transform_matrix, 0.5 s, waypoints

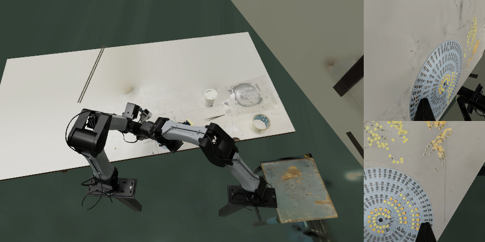R 223 40 28, 25 -28 -93, -72 -69 1, 2. L 269 139 14, 11 -71 -70, 5 -69 72, 0. Camera -182 4 1000, 48 1 -88, 6 -100 2
right matrix: 0.646 -0.722 0.249 0.223 -0.666 -0.692 -0.279 0.040 0.374 0.014 -0.928 0.028; gripper: 0.002
left matrix: 0.993 0.054 0.108 0.269 0.116 -0.695 -0.710 0.139 0.037 0.717 -0.696 0.014; gripper: 0.000

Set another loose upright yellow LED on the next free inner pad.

right matrix: 0.645 -0.722 0.248 0.220 -0.668 -0.691 -0.276 0.041 0.371 0.012 -0.929 0.023; gripper: 0.000
left matrix: 0.993 0.054 0.108 0.269 0.115 -0.695 -0.710 0.139 0.037 0.717 -0.696 0.014
